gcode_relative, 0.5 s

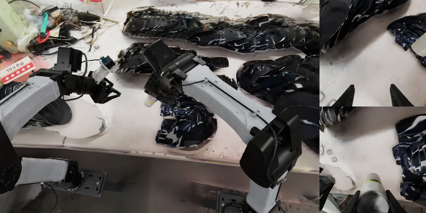R 307 60 149, 15 36 -92, -25 -89 -39, 39. L 321 218 121, 38 -53 -75, -70 -70 15, 55. Camera -7 -20 750, 41 9 -91, 16 -99 -2

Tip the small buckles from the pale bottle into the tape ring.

T1 G91 G1 X-6.4 Y-26.5 Z16.7 A8.2 B10.6 C-26.4 S0.0
T2 G91 G1 X-13.9 Y-61.4 Z29.5 A-8.2 B-24.6 C-23.1 S60.5
